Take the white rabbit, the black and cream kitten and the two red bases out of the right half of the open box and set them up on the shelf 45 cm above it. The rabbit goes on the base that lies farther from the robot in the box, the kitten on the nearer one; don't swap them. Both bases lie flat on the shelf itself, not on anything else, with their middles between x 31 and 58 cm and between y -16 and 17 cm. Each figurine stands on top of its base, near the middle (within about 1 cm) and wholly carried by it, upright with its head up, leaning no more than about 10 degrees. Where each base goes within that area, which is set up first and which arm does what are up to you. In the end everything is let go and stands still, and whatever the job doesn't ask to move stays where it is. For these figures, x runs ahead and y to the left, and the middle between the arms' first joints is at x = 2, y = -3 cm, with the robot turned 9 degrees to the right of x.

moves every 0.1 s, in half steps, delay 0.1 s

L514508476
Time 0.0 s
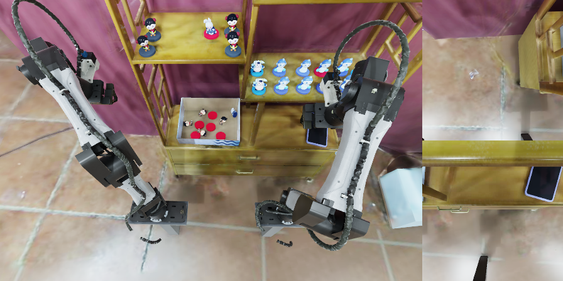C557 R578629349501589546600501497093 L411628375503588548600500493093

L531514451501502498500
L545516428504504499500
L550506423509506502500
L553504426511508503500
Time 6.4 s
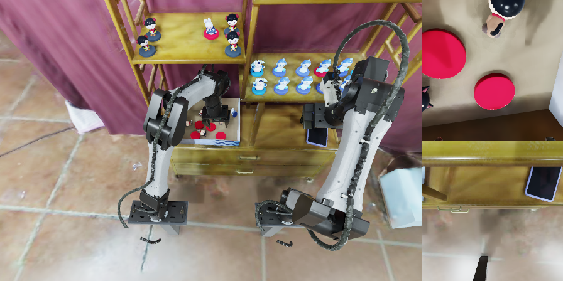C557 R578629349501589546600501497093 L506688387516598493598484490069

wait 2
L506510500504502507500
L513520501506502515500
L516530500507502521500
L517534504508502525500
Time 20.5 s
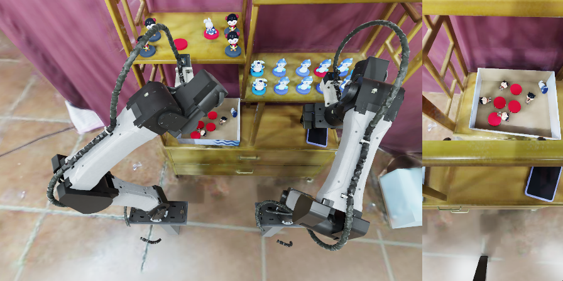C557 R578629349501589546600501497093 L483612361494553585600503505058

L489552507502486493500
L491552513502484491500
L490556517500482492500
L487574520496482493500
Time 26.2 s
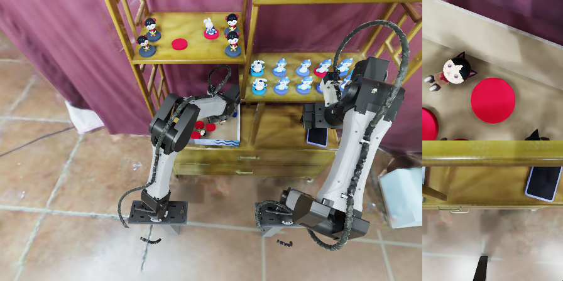C557 R578629349501589546600501497093 L502693409480580556594499535062

L486534524497498503500
L479522516
L482514517
L486514516
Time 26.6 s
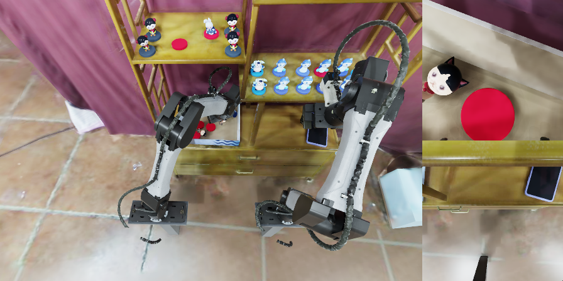C557 R578629349501589546600501497093 L502698412478581555593500537062

L487518514
L488518511
L487516512
L488516511
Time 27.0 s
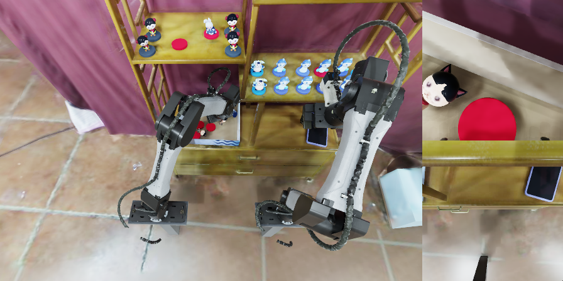C557 R578629349501589546600501497093 L501700414479581555593500536062

L487516514
L487514514
L488510509
L491504506
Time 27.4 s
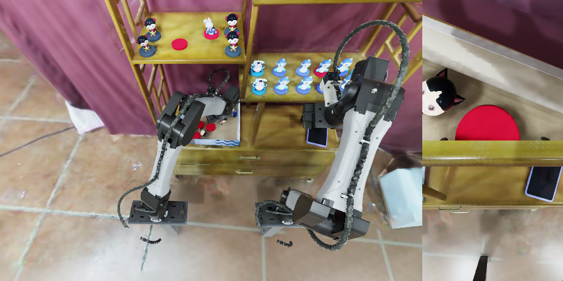C557 R578629349501589546600501497093 L501702415478581555593500536062

L493500506
L493500504
L493500504499500502495
L493500504499500502495
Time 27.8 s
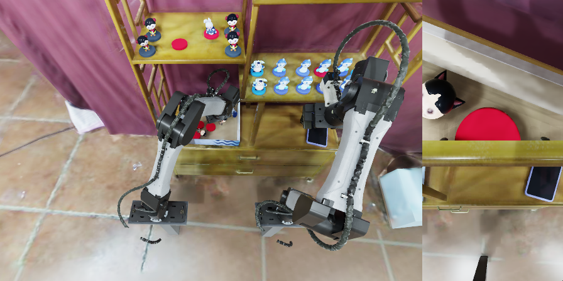C557 R578629349501589546600501497093 L501703415479581555593500536062

L495502503499500502494
L494502500499500502494
L497504497499500502494
L497502497498500501494
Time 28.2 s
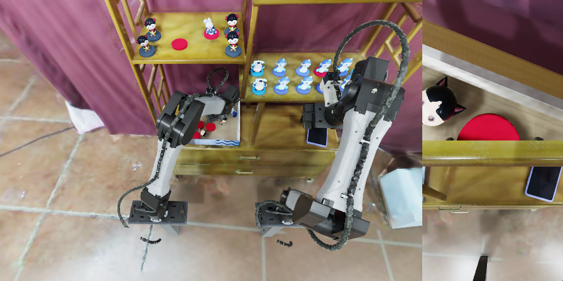C557 R578629349501589546600501497093 L500702416478581555593500536053

L497502497498500501494
L497502497498498501494
L497502497500500500494
L499500498500500500494
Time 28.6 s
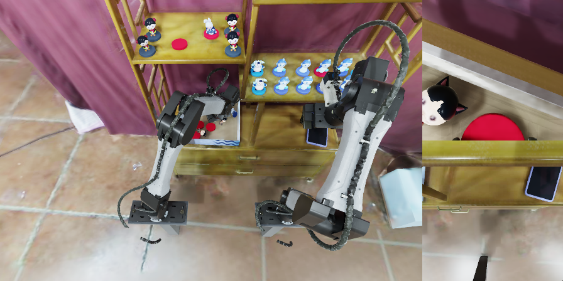C557 R578629349501589546600501497093 L500703416478581554593501536045

L499500498500500500494
L499500498500500500494
L500500500500500500495
L500500500500500500507
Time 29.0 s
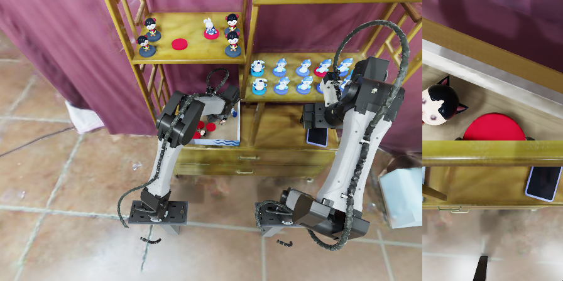C557 R578629349501589546600501497093 L500703416478581554593501536043

hold
hold
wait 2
L503490497502500501509
L507478494504500501500
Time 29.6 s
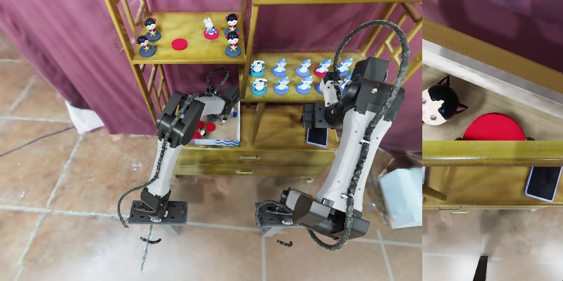C557 R578629349501589546600501497093 L500703416478581554593501536043

L510466491509500502500
L512456491511500503500
L511442487516500504500
L511428485520500505500
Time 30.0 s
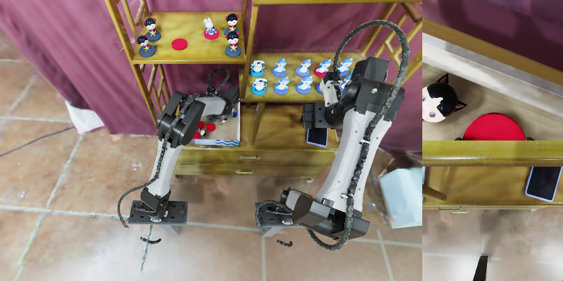C557 R578629349501589546600501497093 L500702416478581555593502536043

L500422485524498506500
L493422487527496508500
L477426483528490513500
L465426478529488517500
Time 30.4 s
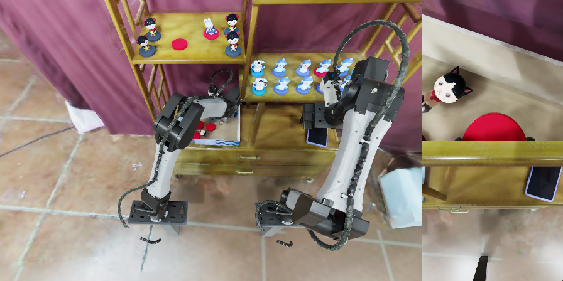C557 R578629349501589546600501497093 L501696412475576560594504535043

L450426466529484524500
L439422456529482525500
L438424454528480528500
L446426442528484528500
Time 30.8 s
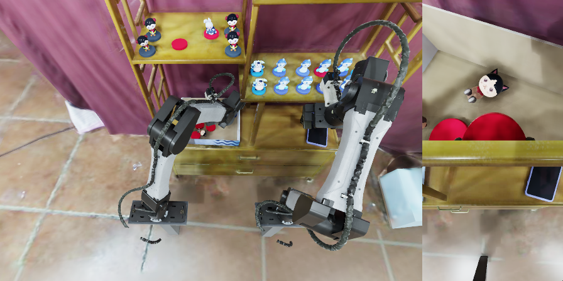C557 R578629349501589546600501497093 L494690406464567565591511540043

L453428432525490526500
L457432420524494527500
L468438440522494521500
L476422430523500519500
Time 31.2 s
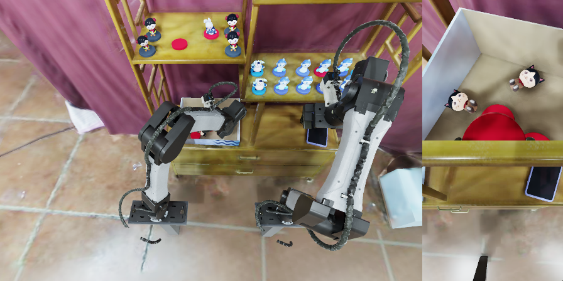C557 R578629349501589546600501497093 L489683396454556569588519543043

L479410410525508518500
L482380397522518515500
L484356405521522509500
L482344424517522504500
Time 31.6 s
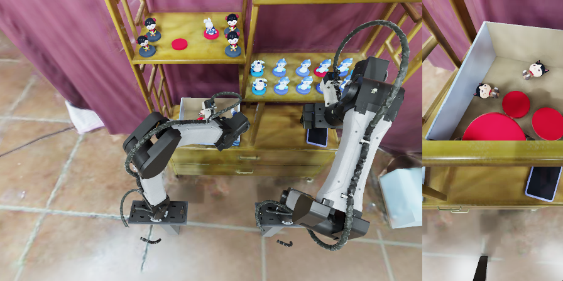C557 R578629349501589546600501497093 L489671382458548577591521537043

L478350431510524506500
L478356438504526507500
L485352444503530505500
L488348447502534499500
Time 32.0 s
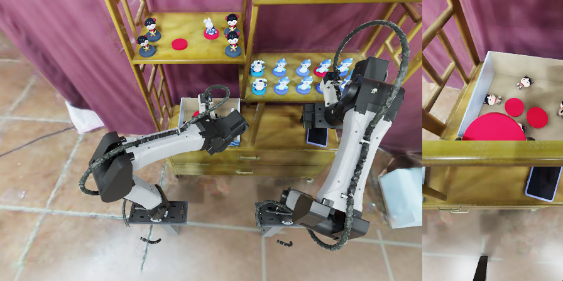C557 R578629349501589546600501497093 L488651373468544584595516528043

L487352450498536499500
L487354452496538499500
L492358453496540499500
L493364458496542499500
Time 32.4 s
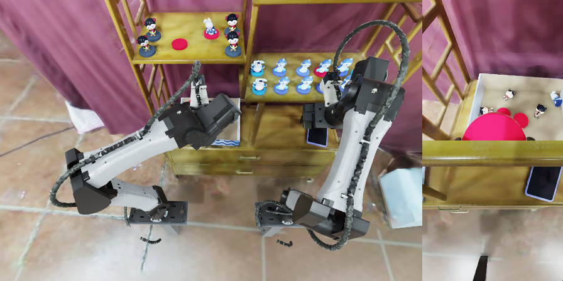C557 R578629349501589546600501497093 L487626367485543589599509512043

L494366460496544499500
L497364472495546497500
L501362481497546497500
L512380513496542501500
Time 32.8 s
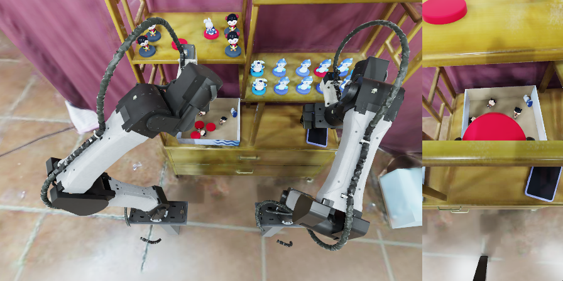C557 R578629349501589546600501497093 L487598362509542590599501490043

L526398537495540503500
L533440549494534508500
L538470550491530506500
L538506542488526509500
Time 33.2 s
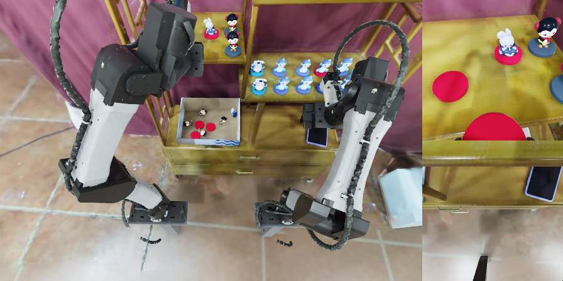C557 R578629349501589546600501497093 L488580371519543588598499479043

L529502534490518503500
L524502529492514500500
L522502529494512500500
L518508530496508499500
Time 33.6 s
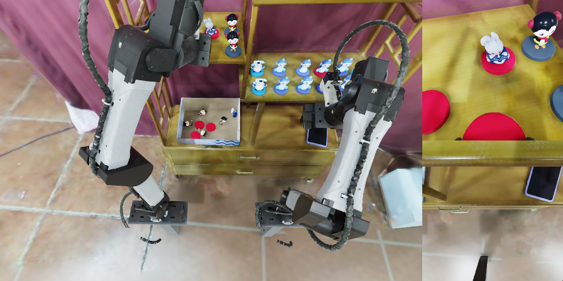C557 R578629349501589546600501497093 L492583379522550584596501474043

L517512527498508499500
L512504515499508496500
L511502512503506495500
L513500509506506492500
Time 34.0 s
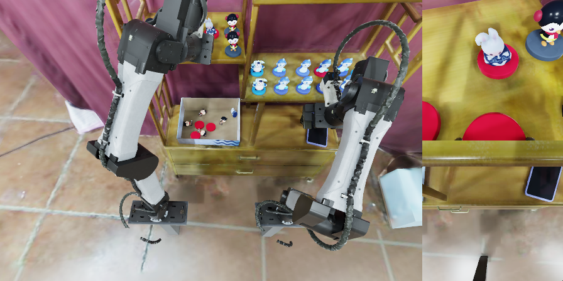C557 R578629349501589546600501497093 L493587383522555581596502472043

L512502507509504494500
L506492500508504492500
L506492500508504492500
L507496502507504494500
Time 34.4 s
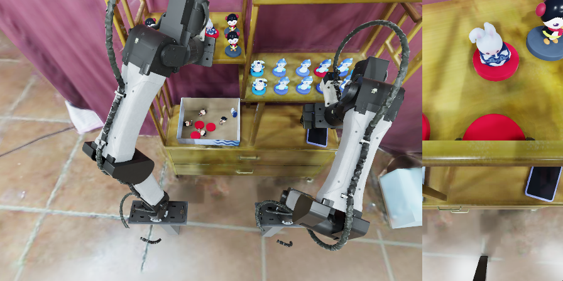C557 R578629349501589546600501497093 L494590385523555581596502472044

L505500503505504495500
L505502503503504497500
L504502501
L504502499
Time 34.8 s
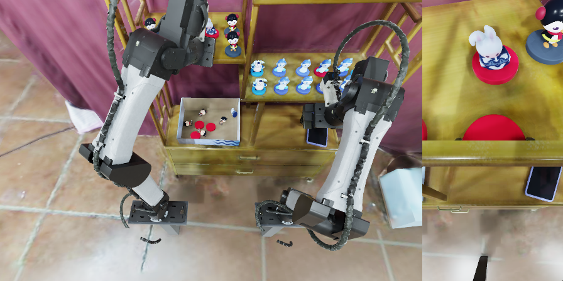C557 R578629349501589546600501497093 L495591386524552582596501472044

L503502497501504498515
L503502495499504498515
L502500493499504498509
L502500493
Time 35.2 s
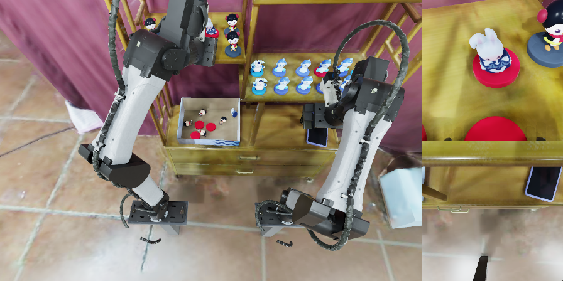C557 R578629349501589546600501497093 L495591386524552582596501472057

L502500493
L500500494
L500500494
L499500496
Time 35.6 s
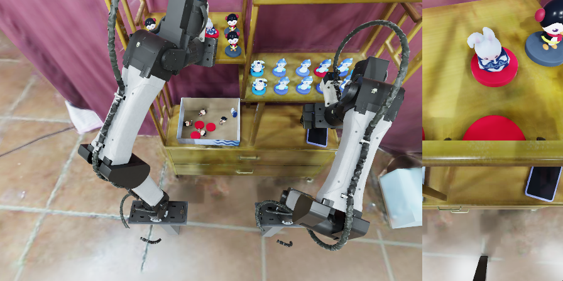C557 R578629349501589546600501497093 L495591386525552582596500471057

hold
hold
hold
L494482477
L490464455501500502500
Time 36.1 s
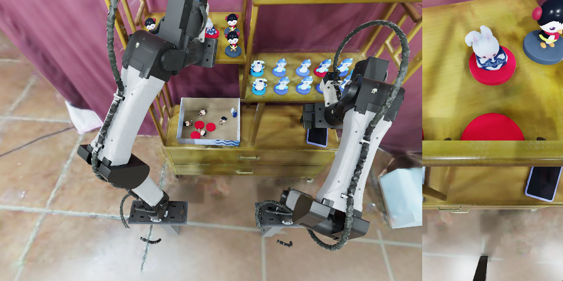C557 R578629349501589546600501497093 L495591385526552582595500470057

L490462428501504504500
L493466419505506503500
L491488442
L485496444503500505500
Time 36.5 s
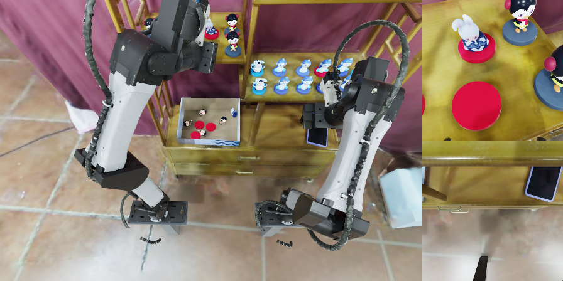C557 R578629349501589546600501497093 L495587374530553579593502463057

L484504444503500505500
L490528445502502508500
L493542450500502508500
L493542465502500508500
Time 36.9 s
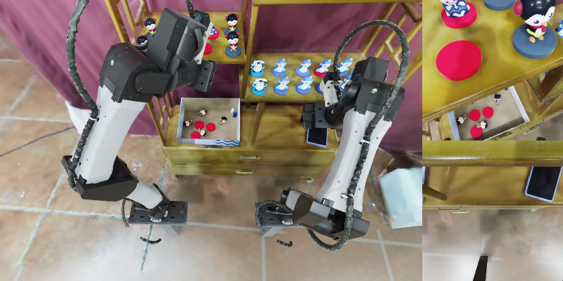C557 R578629349501589546600501497093 L494592363531557576590507457057

L502544483503498503500
L510550497502496501500
L513558503501496502500
L515526509505496497500
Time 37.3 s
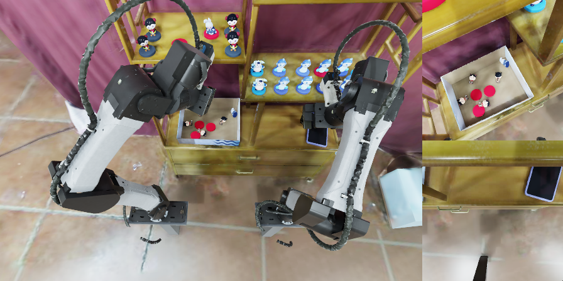C557 R578629349501589546600501497093 L493605357528565571588513453057

L516526512507496494495
L516532514506496492495
L515552511503498495500
L518528512504498493500
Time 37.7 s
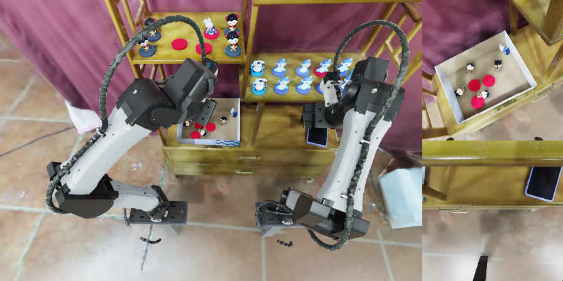C557 R578629349501589546600501497093 L494614357526568568587515452054

L521528517504498493495
L524536523504500491495
L524558523501502496495
L522534519502500493500
